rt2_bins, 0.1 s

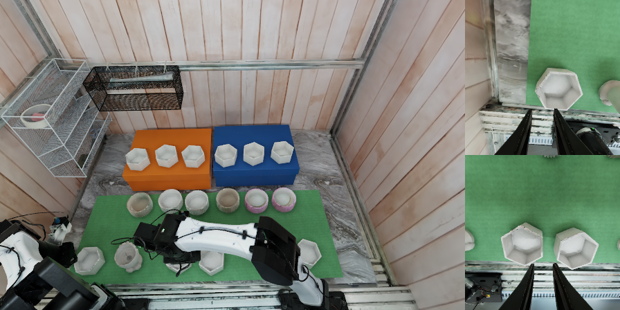R 137 82 93, 16 -1 -99, 4 -100 1, 29. L 132 456 88, 15 1 -99, 12 -99 1, 29. Camera -120 -64 885, 64 -1 -77, -3 -100 -1

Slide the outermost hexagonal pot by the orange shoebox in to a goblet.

0 129 129 124 128 128 128 171 126 128 128 128 128 141 172
